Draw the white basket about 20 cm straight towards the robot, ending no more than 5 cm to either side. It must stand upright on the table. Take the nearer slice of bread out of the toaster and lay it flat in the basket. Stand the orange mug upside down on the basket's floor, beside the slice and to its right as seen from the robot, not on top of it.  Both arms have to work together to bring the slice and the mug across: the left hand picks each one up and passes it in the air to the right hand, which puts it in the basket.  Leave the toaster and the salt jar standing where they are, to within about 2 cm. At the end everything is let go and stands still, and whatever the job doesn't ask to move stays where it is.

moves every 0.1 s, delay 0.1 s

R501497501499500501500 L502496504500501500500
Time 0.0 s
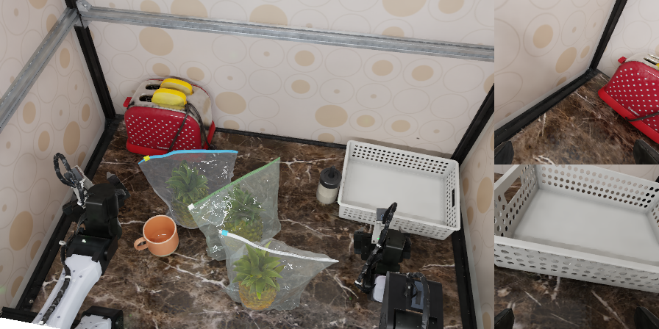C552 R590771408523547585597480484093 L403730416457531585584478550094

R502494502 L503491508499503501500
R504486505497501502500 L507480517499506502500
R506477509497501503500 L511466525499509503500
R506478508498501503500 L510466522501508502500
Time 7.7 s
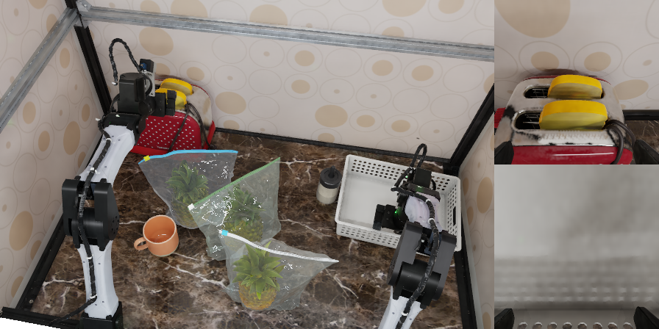C552 R602780412504598520596502473093 L437722491517543589598499481094

R493498454495498499500 L503511515498497501500
R492498452494498500500 L505516520498496500500
R492499454494498500500 L505518520497496500500
R492499452493498500500 L505524521496496500500
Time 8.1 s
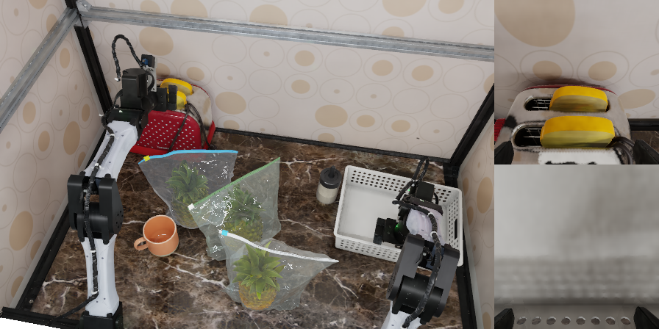C552 R601779400503598518596502473093 L436723498515541590599500483094

R491500449493498500500 L508526522495496500500
R491501452493498500500 L509523519496497500500
R490502449493497500500 L509526514496497500500
R490503447492497500500 L507529509495497500500
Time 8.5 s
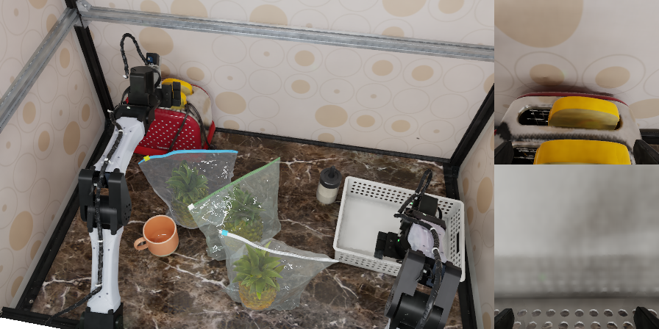C552 R599778389503599516596502472093 L437729506513541590599500486094

R491503455493497500500 L505522506496498500500
R491503459493497500500 L505522503497498500500
R491503462493497500500 L505523501
R493499469494497500500 L505523500
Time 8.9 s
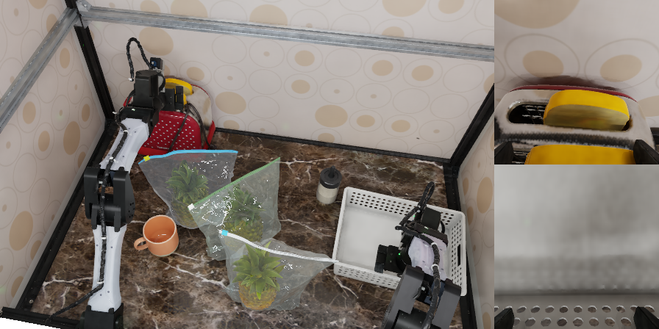C552 R598778379503599514596501472093 L438735509511544589599500488094

R495494475494498500500 L505528500
R497481487497498500500 L505528499
R499469496501497499500 L505528498496500501500
R500457502505497497500 L505526497495500501500
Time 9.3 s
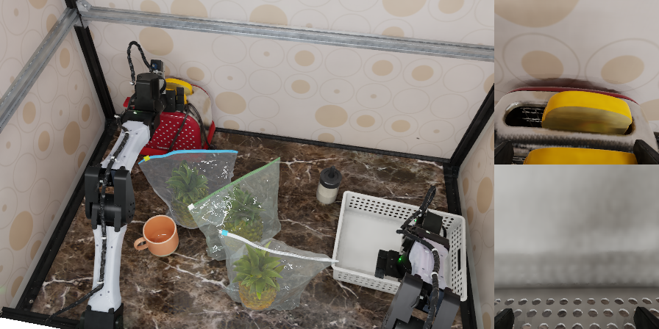C552 R597775376502599513596501473093 L438737510511541591599499488094

R501452504508497496500 L504526496495500501500
R499453503509497497500 L504526495494500501500
R498455502509497498500 L504525495494500501500
R497456502510496498500 L504524495493500501500
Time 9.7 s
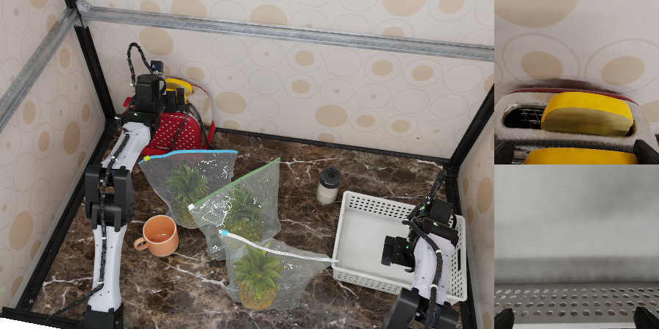C552 R599760380507597523596500473093 L438737510511540591599499488094

R497456502510496498500 L504524495493500501500
R496467500508497498500 L503523495493500501500
R497466501508497498500 L502522495494500501500
R497464502509497498500 L500520496494499502500
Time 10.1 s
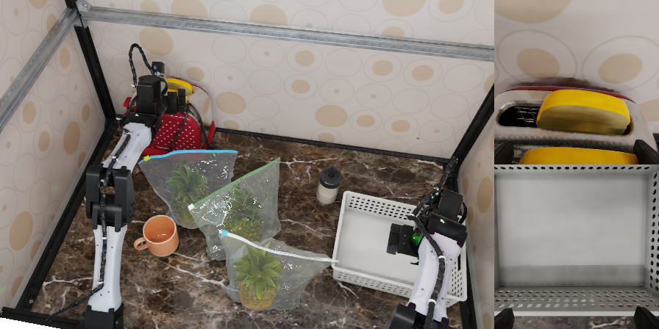C552 R599748382509594534597500474093 L439738510512540591599498488094

R498458504511497497500 L499518496494499502500
R498463503510497497500 L498517495494499502500
R497468501509497497500 L497517495494500502500
R497475500507497498500 L497517496494500502500
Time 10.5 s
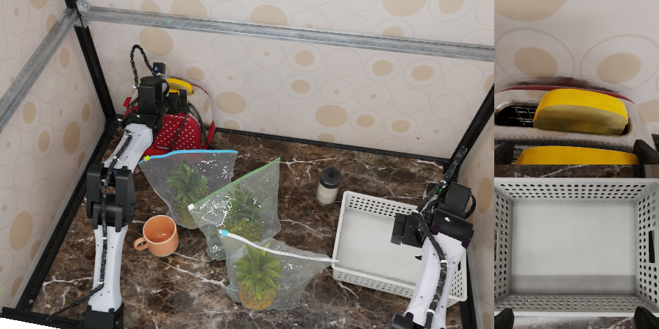C552 R600737385511589544597500475093 L440739510511539591599498488094

R497477501506497498500 L497516496494500502500
R497478501506497498500 L498516495494500502500
R497480500505497498500 L498515495494500502500
R497484498504497498500 L498516495494500502500
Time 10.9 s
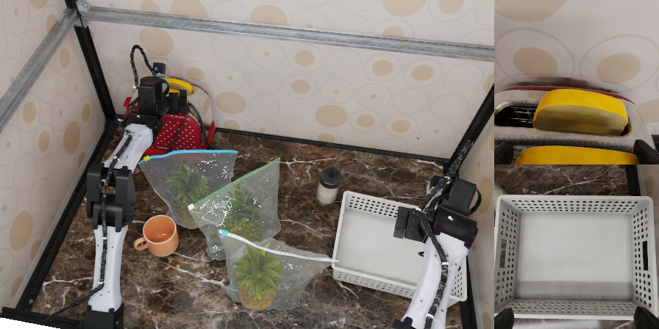C552 R600731387511586549597501476093 L440739510511539591599498488094

R498486498504498498500 L497516495494500502500
R498487498504498498500 L497516496494500502500
R498486498504498498500 L497516495494500502500
R498484499504498498500 L497516495494500502500
